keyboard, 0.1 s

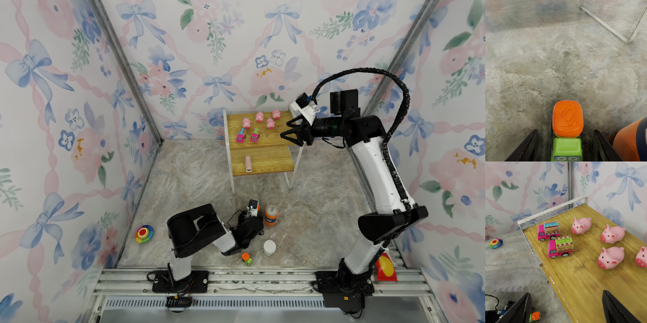R 152 465 515, -82 43 39, 45 4 89, 65. L 56 855 394, 32 45 83, 94 -7 -32, 49. Camera 878, 0 78 63, 100 0 0

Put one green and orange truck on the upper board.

R> f1
